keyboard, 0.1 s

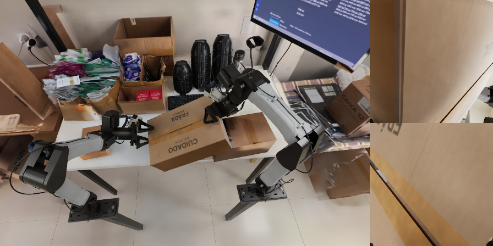R 103 643 449, -44 90 3, 75 34 57, 92. L -180 759 439, 95 28 11, 26 -95 19, 92. Camera 907, -2 83 55, 100 3 0

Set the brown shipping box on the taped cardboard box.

R> d5 r1 L> d5 r3 k1
